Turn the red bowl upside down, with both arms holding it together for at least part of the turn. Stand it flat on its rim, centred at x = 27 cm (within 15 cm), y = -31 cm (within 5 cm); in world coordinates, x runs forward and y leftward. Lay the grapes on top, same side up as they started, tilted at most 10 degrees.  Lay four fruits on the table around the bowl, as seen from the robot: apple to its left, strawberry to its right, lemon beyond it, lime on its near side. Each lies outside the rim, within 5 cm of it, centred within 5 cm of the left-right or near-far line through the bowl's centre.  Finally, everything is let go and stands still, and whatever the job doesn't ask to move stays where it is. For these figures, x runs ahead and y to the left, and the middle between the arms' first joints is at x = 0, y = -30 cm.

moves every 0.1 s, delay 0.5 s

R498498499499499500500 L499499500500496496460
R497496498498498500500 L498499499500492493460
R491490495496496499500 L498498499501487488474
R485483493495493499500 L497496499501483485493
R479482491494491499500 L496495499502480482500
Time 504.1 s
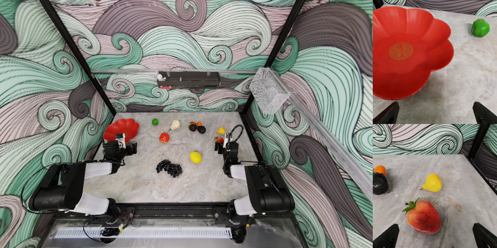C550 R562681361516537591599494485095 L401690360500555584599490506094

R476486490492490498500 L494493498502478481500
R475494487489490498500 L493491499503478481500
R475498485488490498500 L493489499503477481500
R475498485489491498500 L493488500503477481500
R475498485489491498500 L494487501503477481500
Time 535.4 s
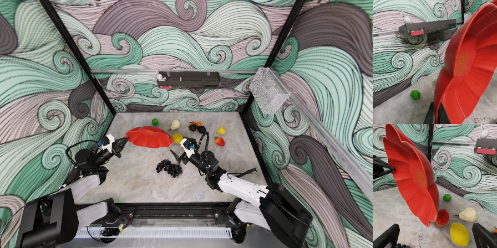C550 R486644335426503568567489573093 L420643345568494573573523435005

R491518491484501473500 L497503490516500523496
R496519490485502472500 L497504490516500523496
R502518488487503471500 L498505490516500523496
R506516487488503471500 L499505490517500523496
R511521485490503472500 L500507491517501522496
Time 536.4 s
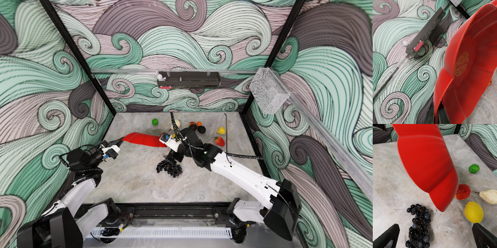C550 R474646327432562539539486591093 L417639341565497576544583465005

R518544498500505484500 L502515495509500514496
R518546499501504484500 L502515495509500513496
R515536503502505487500 L502515495506500510496
R512527507504505490500 L502512496506500509496
R509521509505505492500 L502511497505500508496
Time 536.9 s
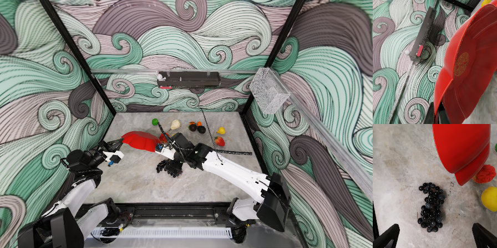C550 R475659318446579527530488595093 L417641340565498576523596483005

R509521508505505493500 L501511497504500507496
R509520509505505493500 L501512497503500506496
R509517510506505493500 L501512497502500505496
R508513511506506493500 L501512497502500504496
R507511511506506494500 L501511497501500504496
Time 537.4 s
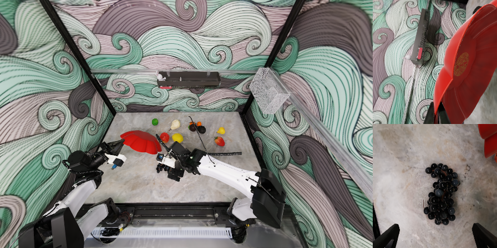C550 R479673313455587521525490596093 L417643340565499576510599493005

R508511511506506494500 L501510497501500503496
R509512511505506494500 L501510497501500503496
R509512511505506493500 L501510497
R509510511505506494500 L501510497
R509507512506506494500 L501509497
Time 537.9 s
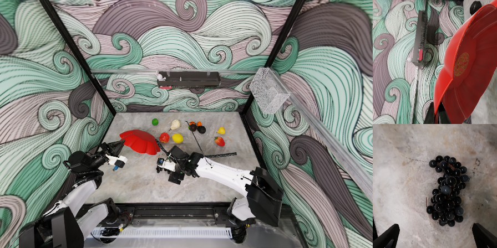C550 R479679311458589519523490597093 L417644339565499576503600498005

R509505512506506495500 L501509497
R508503513506506495500 L501508498
R509503513506506495500 L500504499
R509503513506506495500 L500502499
R508503512505506496500
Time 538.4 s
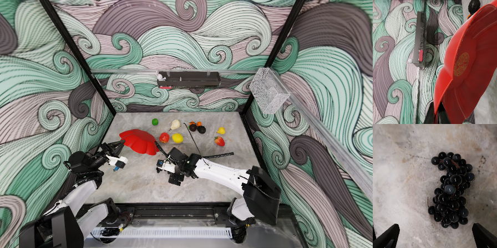C550 R479682311460590518522490597093 L417644339565499576500600501005

R507503509504505496500
R505502507503504497500
R503501505502503498500
R502500502
hold
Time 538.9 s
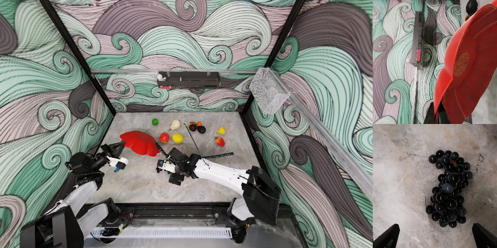C550 R480682312461590521523488596093 L417646339565500576500600499005

hold
hold
hold
R496509503500498501500
R493519507500497502500
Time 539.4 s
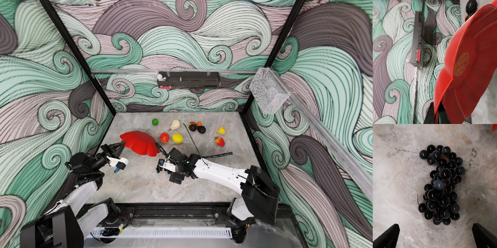C550 R482683314465590526526483595093 L417646339565500576501600499005

R490527509501497502500
R489527509501496502500
R487520510501497503500
R488510509502497504500
R489508508502498504500
R491507507501498504500
